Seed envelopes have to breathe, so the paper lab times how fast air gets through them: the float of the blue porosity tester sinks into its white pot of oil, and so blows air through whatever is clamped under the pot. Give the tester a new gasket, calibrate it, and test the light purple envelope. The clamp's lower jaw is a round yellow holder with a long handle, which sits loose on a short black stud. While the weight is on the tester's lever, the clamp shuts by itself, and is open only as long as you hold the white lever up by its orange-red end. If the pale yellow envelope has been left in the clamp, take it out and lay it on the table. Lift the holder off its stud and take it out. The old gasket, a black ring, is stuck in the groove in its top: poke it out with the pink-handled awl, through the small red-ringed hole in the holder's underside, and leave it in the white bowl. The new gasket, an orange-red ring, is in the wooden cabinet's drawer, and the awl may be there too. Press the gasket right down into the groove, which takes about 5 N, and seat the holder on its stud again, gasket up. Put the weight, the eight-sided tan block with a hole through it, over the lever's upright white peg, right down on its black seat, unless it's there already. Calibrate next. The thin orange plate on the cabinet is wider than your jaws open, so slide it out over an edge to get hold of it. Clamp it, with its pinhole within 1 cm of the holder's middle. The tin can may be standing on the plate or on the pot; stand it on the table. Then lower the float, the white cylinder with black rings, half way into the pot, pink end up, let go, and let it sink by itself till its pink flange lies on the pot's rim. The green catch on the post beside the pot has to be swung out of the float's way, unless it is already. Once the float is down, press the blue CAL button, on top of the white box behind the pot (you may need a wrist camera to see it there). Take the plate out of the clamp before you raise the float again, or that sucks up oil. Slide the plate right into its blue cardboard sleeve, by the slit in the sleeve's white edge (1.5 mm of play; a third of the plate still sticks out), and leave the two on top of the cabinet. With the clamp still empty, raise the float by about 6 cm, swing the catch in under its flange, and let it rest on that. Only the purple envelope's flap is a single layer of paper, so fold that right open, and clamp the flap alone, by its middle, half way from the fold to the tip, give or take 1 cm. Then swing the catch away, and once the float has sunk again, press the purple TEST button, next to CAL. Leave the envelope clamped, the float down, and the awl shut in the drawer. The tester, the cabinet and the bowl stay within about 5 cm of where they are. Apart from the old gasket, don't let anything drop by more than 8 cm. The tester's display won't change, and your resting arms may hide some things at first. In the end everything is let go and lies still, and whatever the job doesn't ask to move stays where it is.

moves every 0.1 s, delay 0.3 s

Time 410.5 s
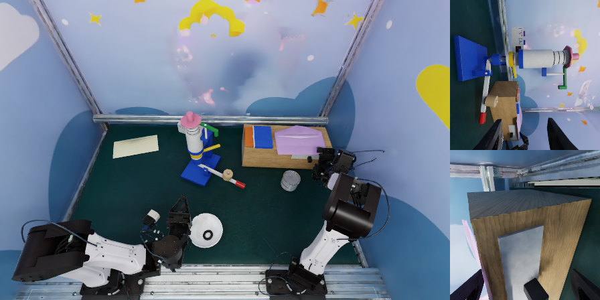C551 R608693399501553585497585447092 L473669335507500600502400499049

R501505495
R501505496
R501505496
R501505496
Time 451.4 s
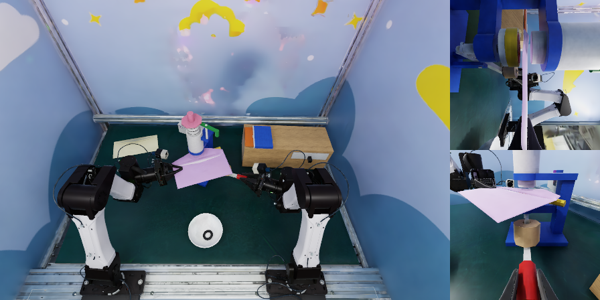C551 R523694374409509542542502591020 L463681374597500524500400499002

L500498502
L500498501
hold
hold
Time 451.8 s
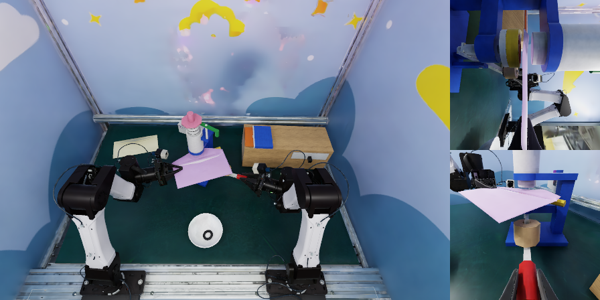C551 R523694374409509542542502591020 L463681374597500524500400500002

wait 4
R501505501498500498508
R502509502497500497500
R503510504498500496500
R504509507497501496500
R505511508496502496500
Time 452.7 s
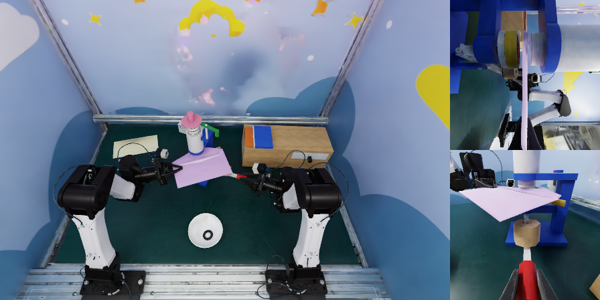C551 R523694374409509541542501591020 L463681374597500524500400499002

R506513509495503496500
R506518509493504496508
R507523509491505495500
R508525510490506495500
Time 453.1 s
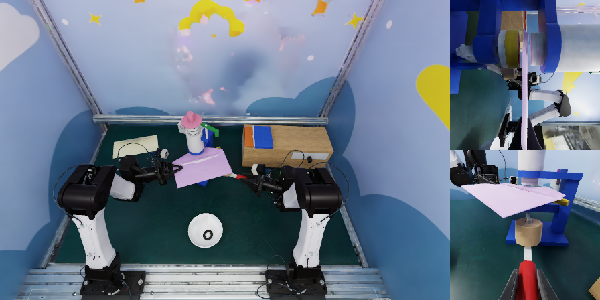C551 R523695374409510539539497592021 L463681374597500524500400499002

R508528511489508494500
R508530511488508494500
R508532510487508494500
R507534510486508494500
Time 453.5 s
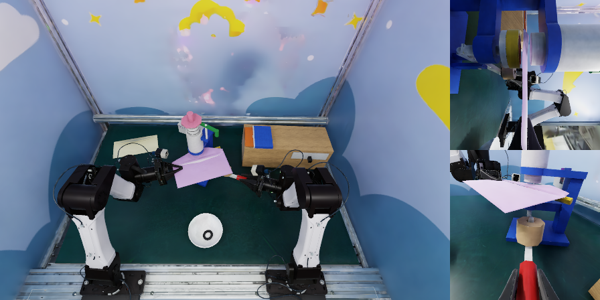C551 R523696374408512538537494593021 L463681374597500524500400499002

R506536509485509493500
R505538508484509493500
R504540507483509493500
R504541507481509493508
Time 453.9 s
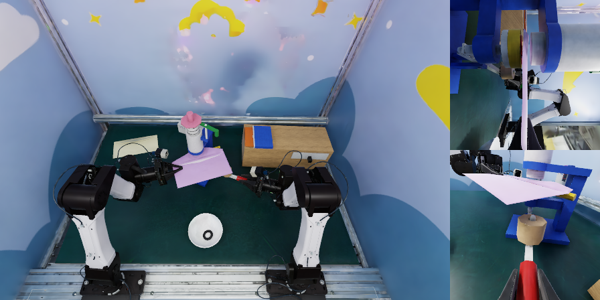C551 R522698374408513537536490593022 L463681374597500524500400499002

R503541507480509493500
R504538507480509493500
R505530503481509496500
R505522499482508498500
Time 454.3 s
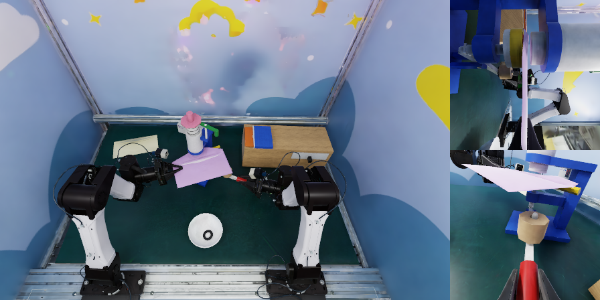C551 R522701374408514537535487593022 L463681374597500524500400499002

R505521499482508498500
R505521499482508498500
R506522499482508498500
R505521499482508498500
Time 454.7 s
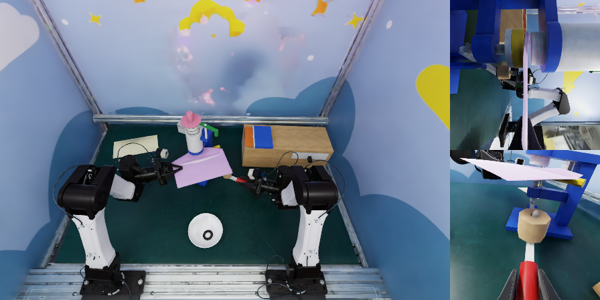C551 R522703374408516536534488593022 L463681374597500524500400499002

R505522499482508498500
R505521499483508498500
R505519499485506498500
R506517498487505498500
R506517498488505498500
R505516498489504498500
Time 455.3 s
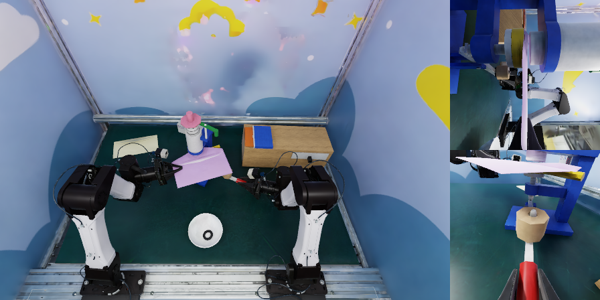C551 R522704375409518538537492593022 L463681374597500524500400499002

R505515498490504498500
R505514498491503498500
R505512498492503498500
R505509498495501499500
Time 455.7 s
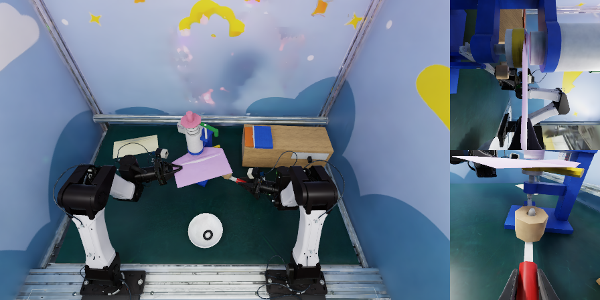C551 R522704375410519538538494592021 L463680374597500524500400500002

R504504498
R503500499
R503499499
R502499499
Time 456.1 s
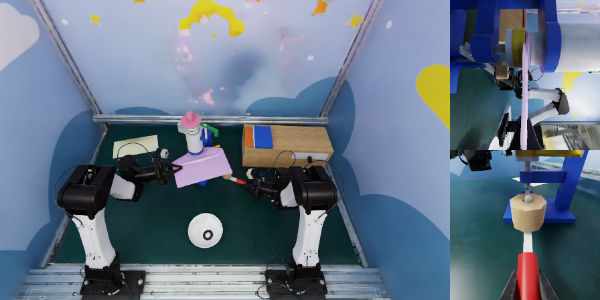C551 R522708374411524540541502591020 L463680374597500523500400500002

R502498499
R501498500
R501498500
R500498499
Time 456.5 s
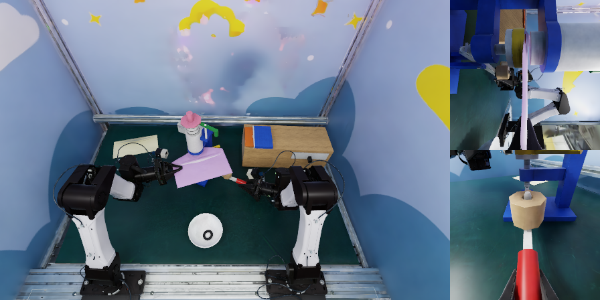C551 R522708374411525539541503591020 L463681374597500523500400499002

R500498499
hold
hold
hold
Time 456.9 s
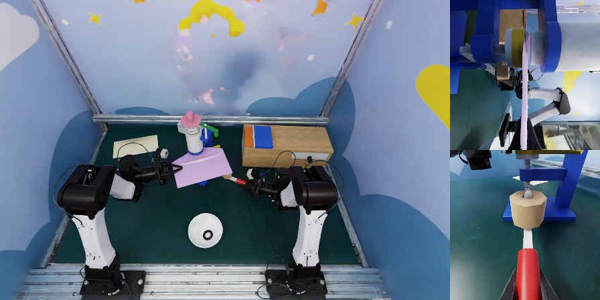C551 R522708374411525539541502591020 L463681374597500523500400499002

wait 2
R499499499500499501514 L499499500
L499498500
R500499502501501500519 L499497501
R501499505501502499512 L498496501
R502499508502503498506 L498495501
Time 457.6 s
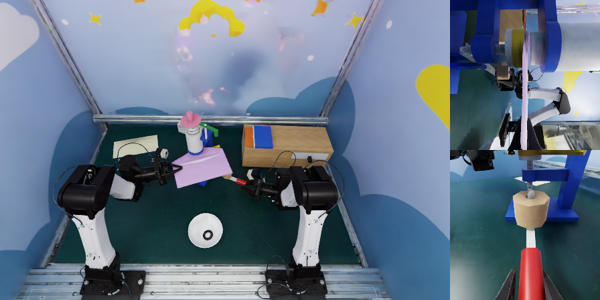C551 R522708373410524537539503592030 L463681374597500523500400499002

R503497511504504498500 L497493502
R503496511504504498500 L497494502
R502496511504504498500 L498494502
R502496510504503498500 L498494502
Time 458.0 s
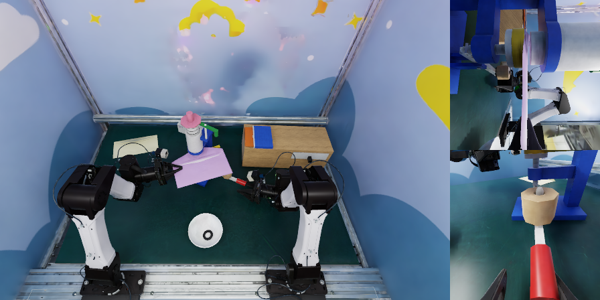C551 R522709371409523535537506593045 L463681374597500523500400499002

R501495508504502499500 L497494502
R501496506503502499500 L497494502
R500497503 L498494502
R500498501 L498495502
